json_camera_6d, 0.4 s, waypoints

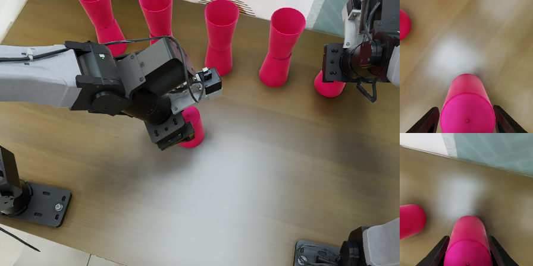R 274 -132 752, 2 -11 99, 100 3 -2, 50. L -33 -21 709, 41 21 89, 38 84 -38, 64. Camera 705, -1 -40 -92
{"right": {"position": [0.274, -0.132, 0.752], "rotation": [0.030, -0.994, -0.110, 0.999, 0.032, -0.018], "gripper": 0.050}, "left": {"position": [-0.033, -0.021, 0.709], "rotation": [0.827, -0.494, -0.267, 0.381, 0.843, -0.380], "gripper": 0.064}}

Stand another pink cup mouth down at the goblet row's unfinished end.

{"right": {"position": [0.274, -0.132, 0.752], "rotation": [0.030, -0.994, -0.106, 0.999, 0.032, -0.019], "gripper": 0.069}, "left": {"position": [-0.021, -0.026, 0.708], "rotation": [0.804, -0.508, -0.309, 0.382, 0.840, -0.385], "gripper": 0.064}}
